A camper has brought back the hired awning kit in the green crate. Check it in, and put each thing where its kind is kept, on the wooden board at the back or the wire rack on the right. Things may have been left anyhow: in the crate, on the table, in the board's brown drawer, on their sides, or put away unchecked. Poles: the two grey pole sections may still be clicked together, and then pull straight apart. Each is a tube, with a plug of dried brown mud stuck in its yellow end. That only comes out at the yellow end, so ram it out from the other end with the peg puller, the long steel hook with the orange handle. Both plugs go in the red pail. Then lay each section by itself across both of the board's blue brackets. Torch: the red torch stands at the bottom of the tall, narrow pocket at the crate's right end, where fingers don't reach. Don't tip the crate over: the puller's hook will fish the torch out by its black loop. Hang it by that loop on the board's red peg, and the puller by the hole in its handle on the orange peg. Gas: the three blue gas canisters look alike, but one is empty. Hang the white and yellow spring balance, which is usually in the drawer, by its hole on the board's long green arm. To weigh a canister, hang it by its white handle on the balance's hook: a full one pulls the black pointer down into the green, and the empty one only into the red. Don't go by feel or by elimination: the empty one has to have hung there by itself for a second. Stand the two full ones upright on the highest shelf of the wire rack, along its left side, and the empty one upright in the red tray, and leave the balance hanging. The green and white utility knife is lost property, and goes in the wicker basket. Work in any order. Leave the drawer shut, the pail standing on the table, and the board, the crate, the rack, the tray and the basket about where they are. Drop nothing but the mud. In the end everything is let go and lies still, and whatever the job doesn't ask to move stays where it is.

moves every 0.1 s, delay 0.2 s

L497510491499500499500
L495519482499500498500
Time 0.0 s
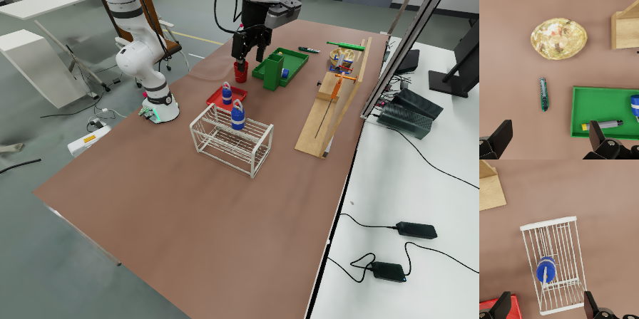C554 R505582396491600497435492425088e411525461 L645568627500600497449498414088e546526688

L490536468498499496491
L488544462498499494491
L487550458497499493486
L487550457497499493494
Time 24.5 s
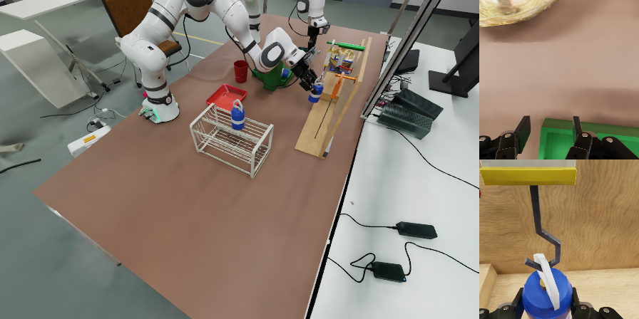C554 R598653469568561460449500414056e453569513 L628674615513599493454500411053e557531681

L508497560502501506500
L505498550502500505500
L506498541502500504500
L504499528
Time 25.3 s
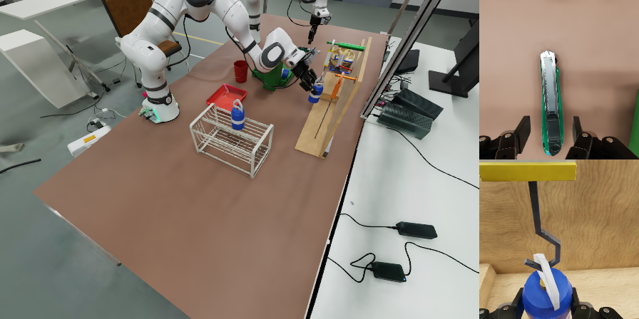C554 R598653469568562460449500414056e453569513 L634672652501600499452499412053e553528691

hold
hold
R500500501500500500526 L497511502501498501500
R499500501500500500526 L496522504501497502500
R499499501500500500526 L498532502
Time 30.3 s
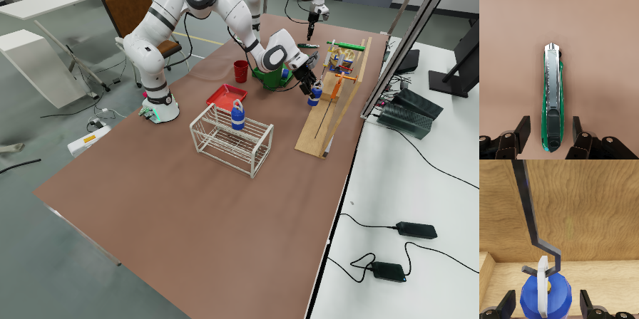C554 R598658468564569465452500412069e456566506 L634677670499600500480500402053e554528694

R500501499500500500460 L501523501
R500501499500500500460 L501518500
R500489500500500500460 L501507500
R501476501500500500460
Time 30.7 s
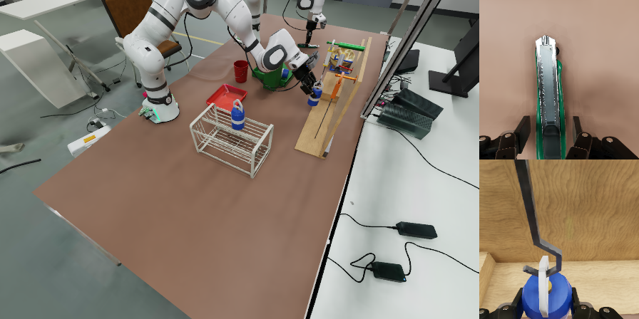C554 R598658468564569465452500412056e456565506 L634687670500600500479500402053e562532694

R500467502
R499467502
R501476505
R504481508
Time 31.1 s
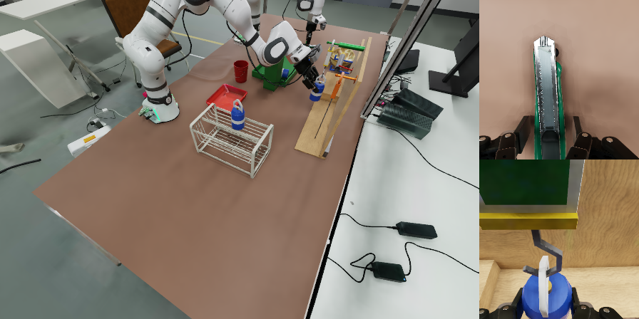C554 R599648469564569465452500412056e453561505 L634688670500600500479500402053e564532693

R506488517
R506491521
R500495530
R494496536
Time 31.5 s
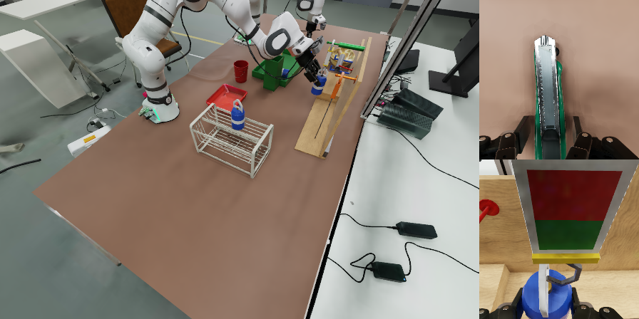C554 R600643475564569466453500412056e451559507 L634688670500600500479500402053e564532693

R483483524500507500490
R475470506500514500490
R468454479499520500490
R465450467500523499490
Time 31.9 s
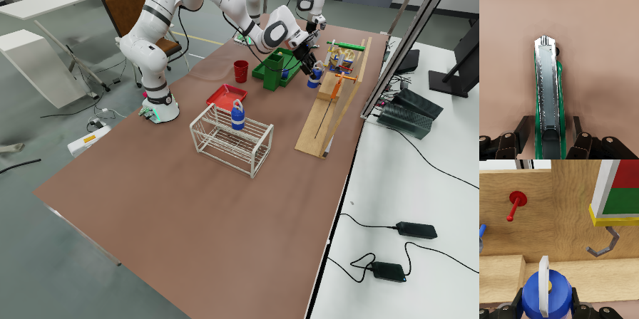C554 R595638485560569459444500417056e445558514 L634688670500600500479500402053e564532693

R460456456499524500490
R458463455499523500490
R454477454500521500490
R452485452499520500490
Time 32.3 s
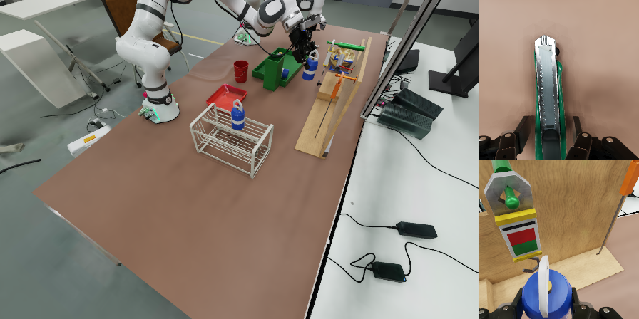C554 R578621469542569441419500441056e435551518 L634688670500600500479500402053e564532693

R451494450499519500490
R451496450499518499490
R452497452500517499490e486489497
R450497450500517500490
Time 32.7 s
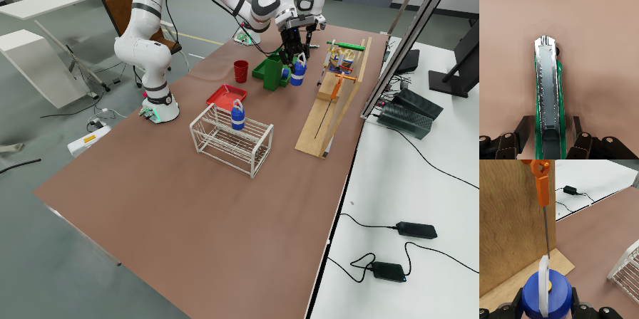C554 R558618448524569432406500467056e428547519 L634688670500600500479500402053e564532693

R452498451500518500490
R452499451499518500490
R455505451499520500490
R457509448499523500490
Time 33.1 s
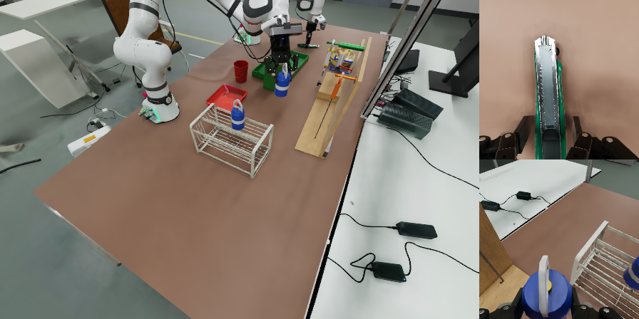C554 R540617430507570429400500490056e426545518 L634688670500600500479500402053e564532693

R464517448499525500490
R470521449499526500490
R480523459499523501490
R487520467500520501490
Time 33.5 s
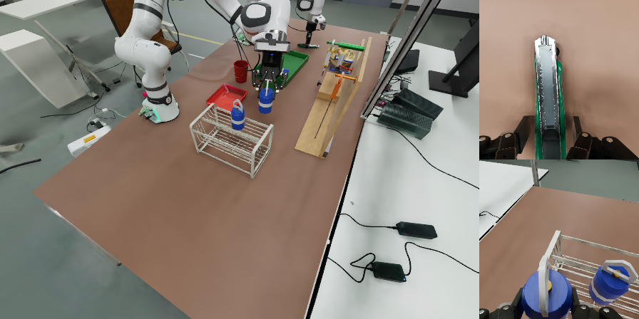C554 R519625406479569431405501530056e434549515 L634688670500600500479500402053e564532693

R493514479500514500490
R494509485500509501490
R497502493499504500490
R500499498
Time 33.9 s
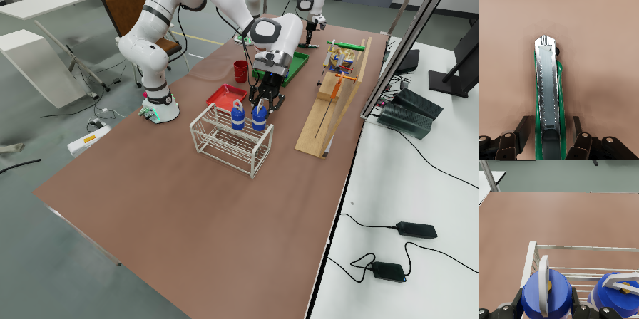C554 R515632395463569438414500550056e446555509 L634688670500600500479500402053e564532693

R501497500
R499498499
R498498498
R499498498
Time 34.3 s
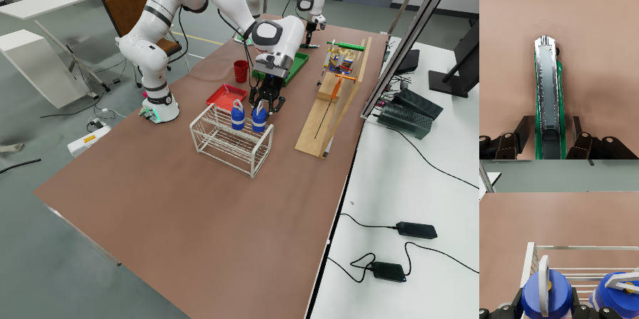C554 R515633395463569438414500551056e447556509 L634688670500600500479500402053e564532693

R499498499
hold
hold
hold
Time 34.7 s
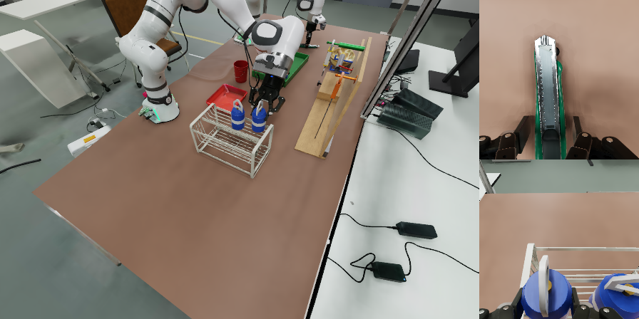C554 R515632395463569438414500552056e447556509 L634688670500600500479500402053e564532693

hold
R500508501
R500516502
R501518501
R501514499
R501506499
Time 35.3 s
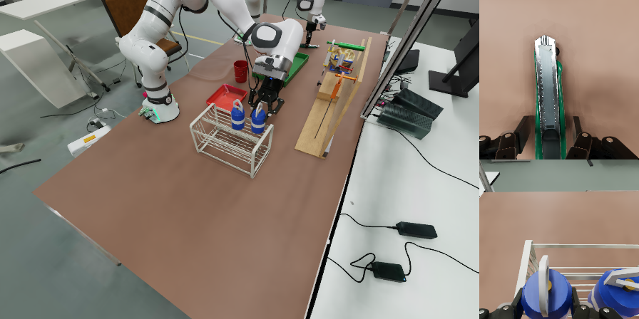C554 R514637396462569438414500552056e447557509 L634688670500600500479500402053e564532693

R501503500
hold
hold
hold
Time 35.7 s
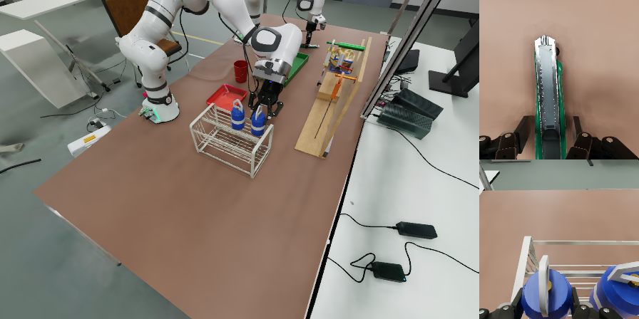C554 R514638396462569438414500552056e448558509 L634688670500600500479500402053e564532693

R501501500500500500523
R501500500500500501523
R501500500500500501523
R500501501500500500517
R503494507500500500508
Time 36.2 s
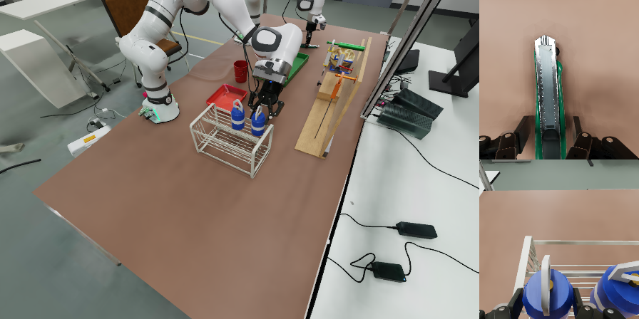C554 R515638396462568438414500552072e448558509 L634688670500600500479500402053e564532693

R507485513
R509472522500499500500
R509467526
R488476531498489501500
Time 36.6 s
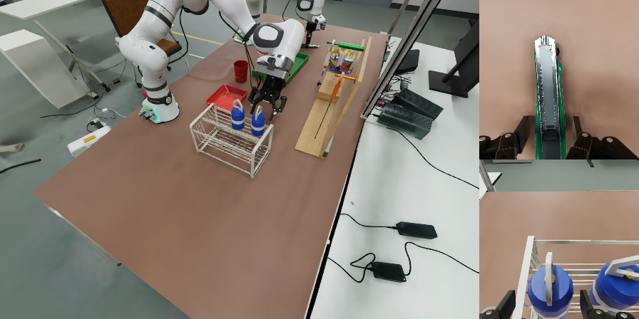C554 R518632400463568437414500551080e444556512 L634688670500600500479500402053e564532693

R470487533496480503500
R452501534495475502500
R452503530495475501500
R463501520496480501500
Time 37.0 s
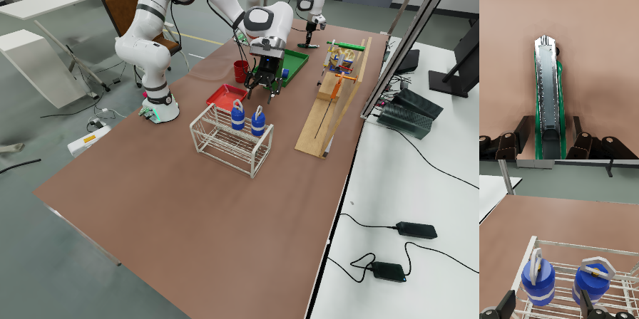C554 R512625412474565428406499533080e431551520 L634688670500600500479500402053e564532693

R468502515497484501500
R480500510498489501500
R485500508499492500500
R493500503499496500500
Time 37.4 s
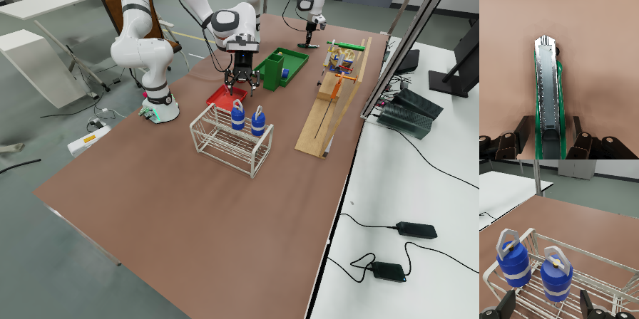C554 R498626421494561421400499506080e404548530 L634688670500600500479500402053e564532693

R498499500
hold
hold
hold
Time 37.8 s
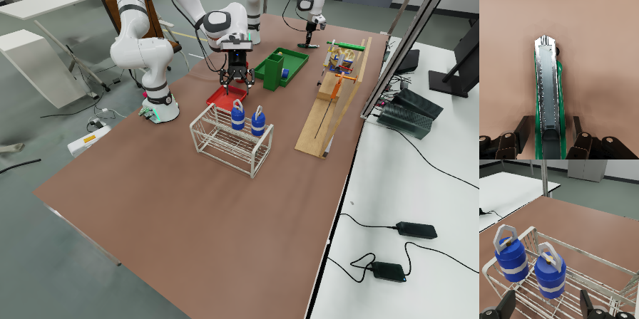C554 R495626422499560420400499501080e397548532 L634688670500600500479500402053e564532693

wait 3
R500507491
R501514482
R501520474499500501500
R502521473
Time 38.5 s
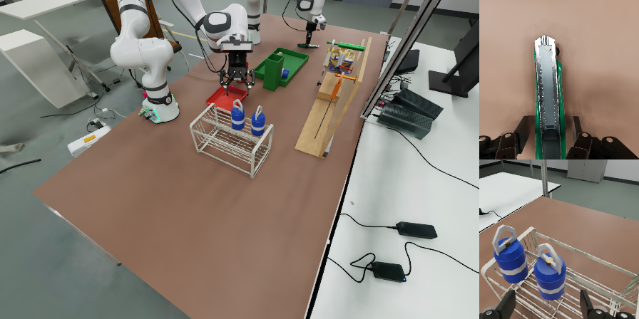C554 R495628419498560420400498501080e401549532 L634688670500600500479500402053e564532693

R502520475
R501519476
R500515482
R500511488
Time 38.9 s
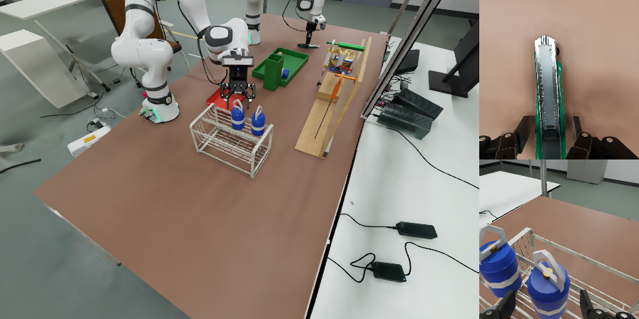C554 R495635409497559419400497501080e411549530 L634688670500600500479500402053e564532693

R500506496
R500502499
hold
hold
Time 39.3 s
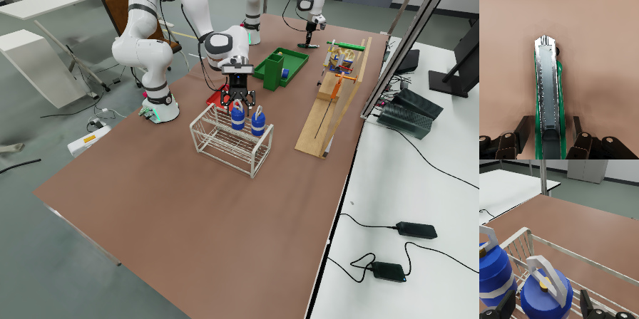C554 R495639404498559419400497501080e417550528 L634688670500600500479500402053e564532693

hold
R500500501500500499460 L500500500500500500460
R500500501500500500460 L499500500500500500460
R499500500500500500460 L499500500500500500460
R499499499500500500460 L498500500500500500460
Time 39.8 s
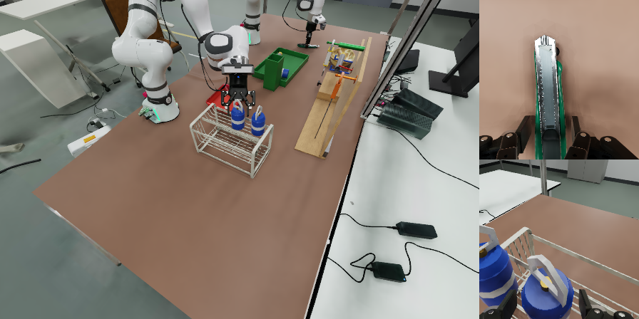C554 R495639405498559419400498501067e417550528 L634688670500600500479500402041e564532693

R499500500500500500460 L499500500500500500465
R500500500500500500460 L500501500500500500465
R501488500500500500460 L500487499500499500465
R501475500 L501474499
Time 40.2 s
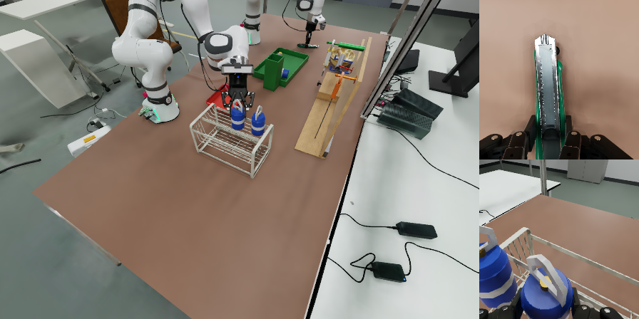C554 R495639405498559419400498501058e416549528 L634688670500600500479500402035e563532693

R515474514501496501490 L507458487500492500490
R528483528501492501490 L513454477499484500490
R542497539500488500490 L524459460499477500490
R546504542500487500490 L530464453500473501490
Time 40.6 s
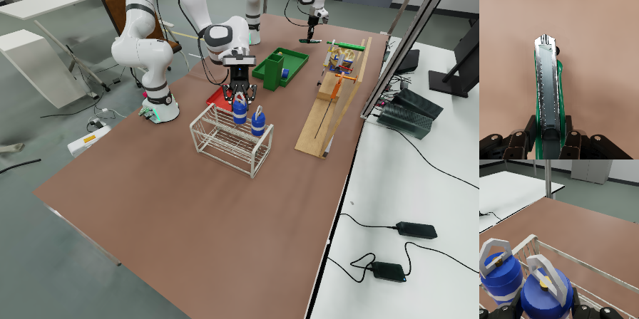C554 R501631410503560420400498494058e412547528 L637673665501600500492500400035e556529693

R550510544501486500490 L536480446500472501490
R550508543501487500490 L539492445501471501490
R551507542501487500490 L540502444500472501490
R551508543501486500490 L540501444501473501490
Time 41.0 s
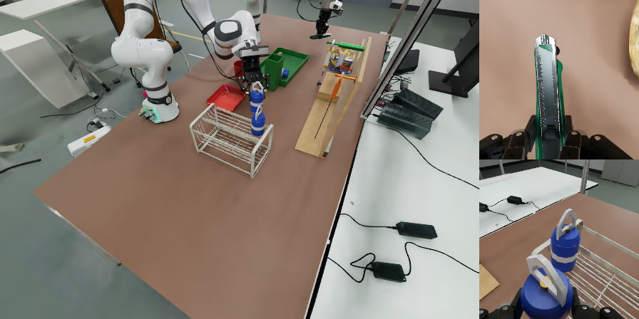C554 R521633429520560423404498474058e412548528 L650663644501600499534499406035e559532688

R551508544501486500490 L541499444501472500490
R550508543501486500490e518509501 L541501444501472500490
R551508543500487500490e521511501 L539505444500472501490
R551509543500487500490 L538508447500473501490
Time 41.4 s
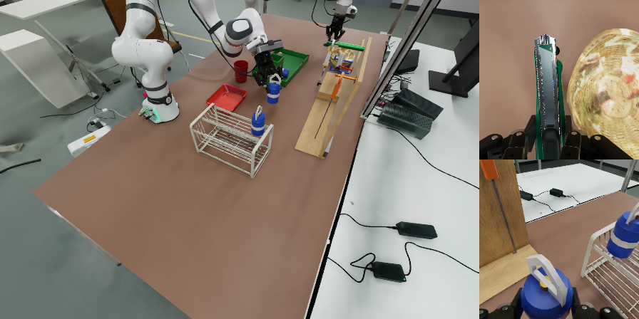C554 R542637449535562430411498454058e417549527 L666663619501600500570499428035e574544677

R552510543500486500490 L529516461500480501490
R552508543501486500490 L519523474500487500490
R552508542501486500490 L509529490500494500490
R552509544501486500490 L505530496
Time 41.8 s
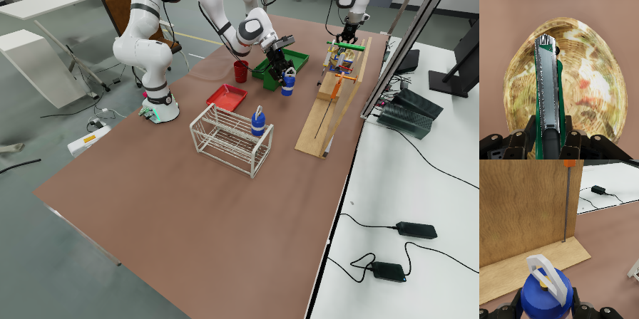C554 R561640466548562438421499438058e425553527 L677668603500600500587500452035e583557667

R551509534500488500490 L501526498
R550508523500490500490 L502520499
R544505503500494500490 L501508500
R537503489 L501502500
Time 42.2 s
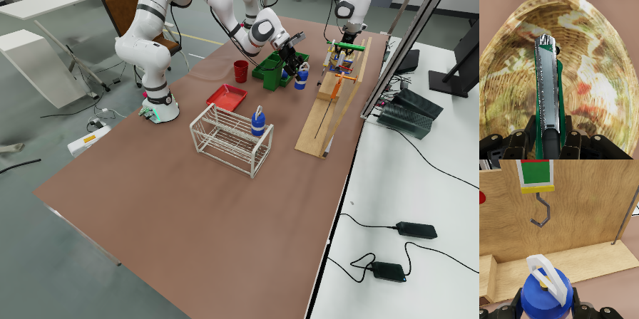C554 R581643482559563449434499424058e436558523 L678680602500600501589500454035e586565663

R525502485
R518502490
R508502497
R503502499
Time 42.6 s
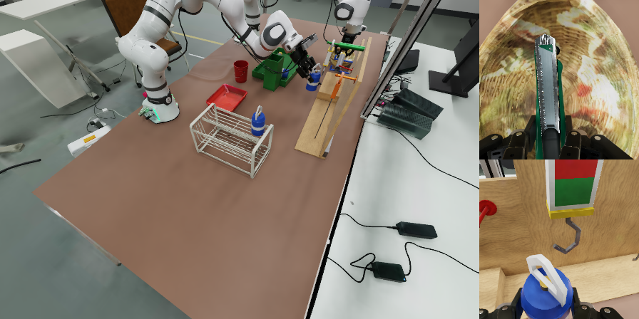C554 R595643478561563451437500422058e446563517 L679681602501600501589500454035e587566663

R500502501
R500502500
hold
hold
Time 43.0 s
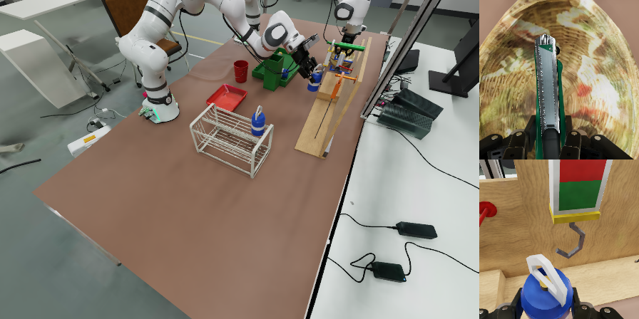C554 R596643478560563451437500422058e447563516 L679681602501600501589500454035e587566663

hold
hold
hold
R507500493 L500499499500499500518
R513499486500500501490 L500499499500499500518
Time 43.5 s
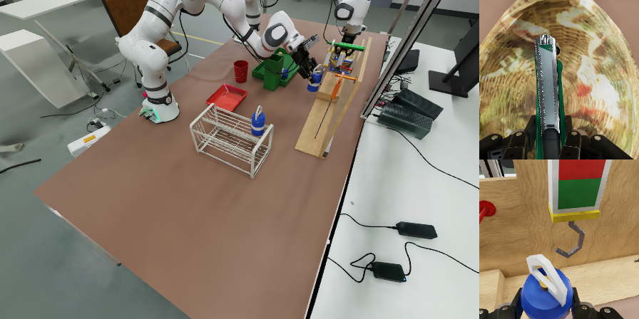C554 R596644478560563451437499422058e448564516 L679681602500600500589500454035e587566663

R511500482 L500499500500499500518
R505502485 L499499501500500501511
R497508491 L500489500
R495512492 L500478500
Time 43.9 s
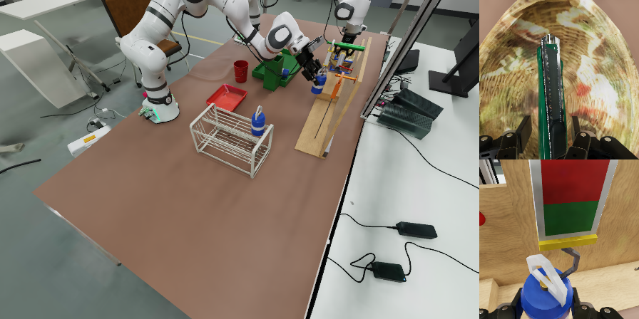C554 R600644471560563451437499422058e451565513 L679681601500600500589500455053e587565663

R497517494 L499469500
R499520497 L498469501
R499521501 L498478500
R500518501 L499485500
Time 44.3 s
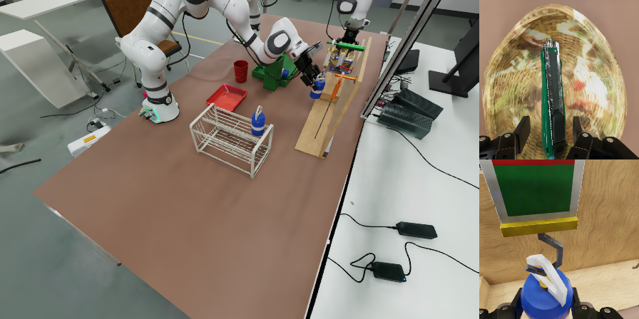C554 R598649468560563451437499422058e452566512 L679672601500600500589500455053e585562664

R500509500 L499494500
R500503500 L499498500
hold
hold
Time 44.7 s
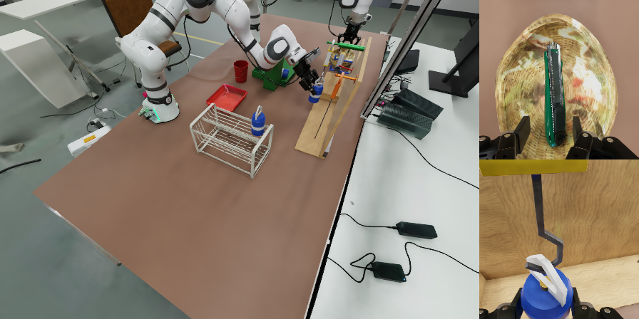C554 R598654468560563451437499422058e454570513 L679666601500600500589500455053e584560665

R498502501
R498502501
hold
hold
hold
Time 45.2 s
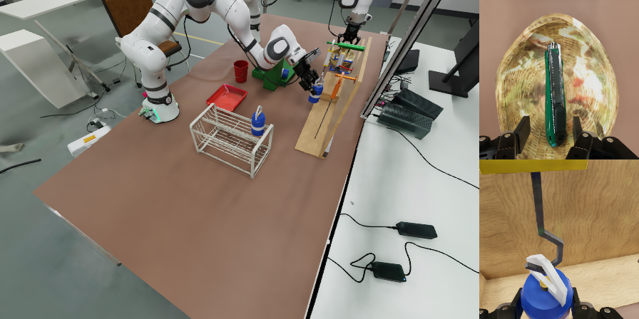C554 R598655469560563451437499422058e454570513 L679666601500600500589500455053e584560665

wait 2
R500500500500500500525
R500499500500500500525
R499499500500500500525
R499499500500500500518
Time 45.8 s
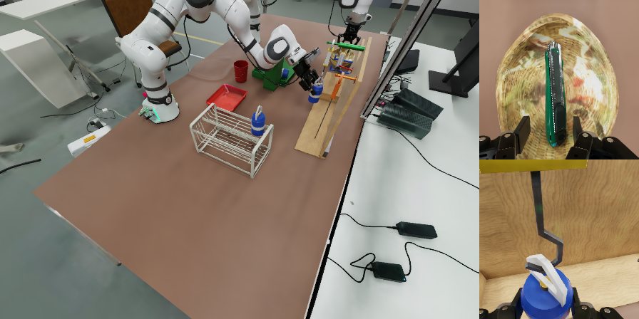C554 R598655469560563451437499422064e453570513 L679666601500600500589500455053e584560665

R494493505500500500509
R489486510
R479478517
R474475520
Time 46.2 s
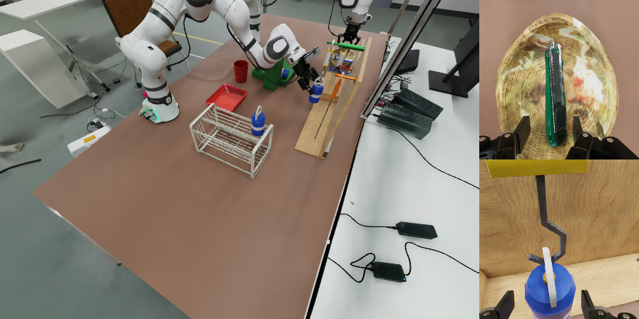C554 R597653470560563451437499422082e452568514 L679666601500600500589500455053e584560665

R473473524
R474473525
R479477521500501500500
R482481517
